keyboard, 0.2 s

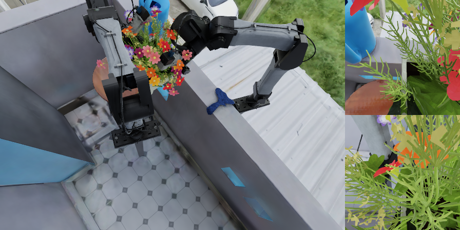R 39 541 346, -64 65 -42, -63 -13 77, 8. L -30 540 485, 65 62 44, 63 -12 -76, 8. Camera 777, 13 93 34, 99 -14 0

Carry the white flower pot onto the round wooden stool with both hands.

R> a22 f12 w9 x8 L> a22 f12 w9 x8
